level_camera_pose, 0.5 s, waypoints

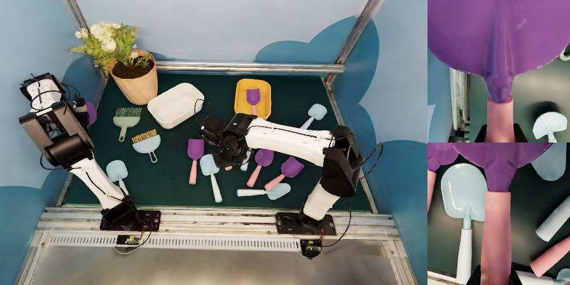R 57 707 371, -5 99 15, 95 0 32, 23. L -483 707 482, 0 100 -2, 99 0 12, 22. Camera 820, 1 84 54, 100 -2 0
R514677343495599515595500532023 L379677370500600498599500512022

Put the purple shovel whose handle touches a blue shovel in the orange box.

R538675386497599512597500523010 L379677370500600498599500512009
